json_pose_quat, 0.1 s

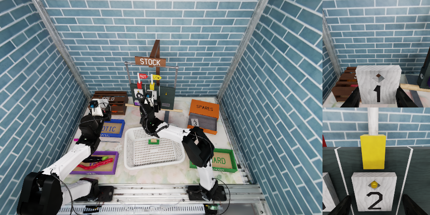R 462 -5 292, 99 -16 0, -16 -99 2, 75. L 398 273 290, 100 0 0, 0 -100 0, 52. Camera -126 -51 893, 64 -1 -76, -1 -100 1
{"right": {"position": [0.462, -0.005, 0.292], "rotation": [0.062, 0.705, -0.049, 0.705], "gripper": 0.075}, "left": {"position": [0.398, 0.273, 0.290], "rotation": [0.003, -0.706, 0.000, -0.708], "gripper": 0.052}}

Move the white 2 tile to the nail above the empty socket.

{"right": {"position": [0.463, -0.006, 0.295], "rotation": [0.059, 0.705, -0.053, 0.705]}, "left": {"gripper": 0.010}}
